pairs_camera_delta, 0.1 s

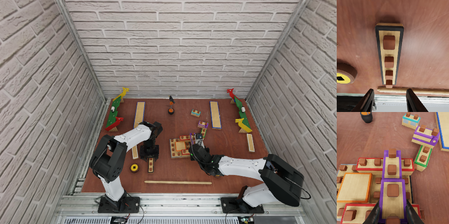R 162 208 891, -7 -22 97, 100 -7 6, 31. L -100 272 861, 0 80 60, 100 -2 3, 44. Camera 903, 0 -63 -78

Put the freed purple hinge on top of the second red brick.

R: position x=-2 y=-2 z=+0 rotation rx=+0.4 ry=-0.4 rz=+0.3 grip=-31 | L: position x=+0 y=+0 z=+0 rotation rx=-0.1 ry=+0.0 rz=-0.1 grip=+1
